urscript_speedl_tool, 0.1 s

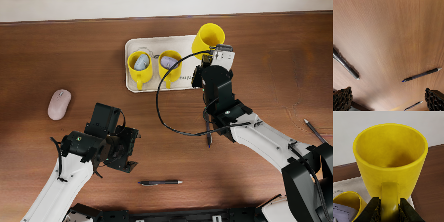R 120 709 424, -3 35 94, 98 19 -4, 14. L -94 779 174, 41 90 16, 22 -27 94, 67. Camera 907, 0 94 35, 100 1 0

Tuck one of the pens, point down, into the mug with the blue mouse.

speedl(in_tool([-0.082, -0.020, 0.047, 0.06, -0.15, -0.33]), a=5) # right
rq_move(255) # right
speedl(in_tool([0.002, -0.090, 0.032, 0.33, -0.03, -0.08]), a=5) # left
rq_move(56) # left
